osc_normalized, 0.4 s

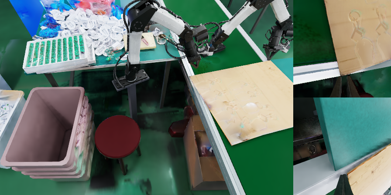R -248 -594 18, -44 22 -87, -80 34 49, 0. L -138 -47 93, -32 -33 -89, -90 41 17, 9. Camera -664 572 818, 51 -29 -81, -47 -88 2

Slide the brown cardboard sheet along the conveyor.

[0.000, -0.001, 0.001, -0.004, -0.001, -0.001, 1.00, 0.000, 0.000, 0.000, 0.000, 0.000, 0.000, 0.79]
